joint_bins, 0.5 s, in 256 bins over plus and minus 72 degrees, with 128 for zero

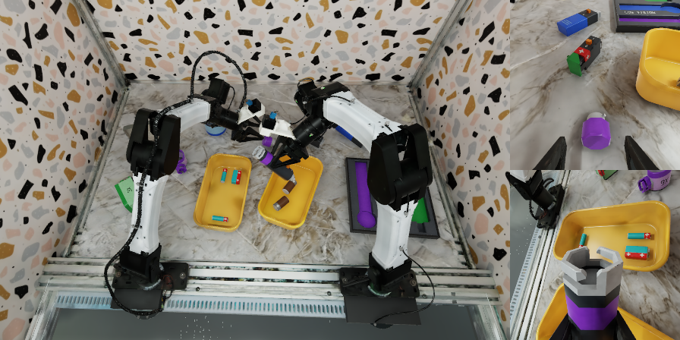R joints 25 116 96 -72 -51 -62, 289 -26 158, -35 69 -64, 91 10 -39, 35. L joints -18 136 101 -30 56 59, 454 17 75, -2 -87 -49, -100 1 1, 52. Camera -136 0 842, 50 3 -87, 3 -100 -2

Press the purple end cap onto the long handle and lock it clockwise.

128 128 128 128 128 128 58 125 135 123 149 127 123 142
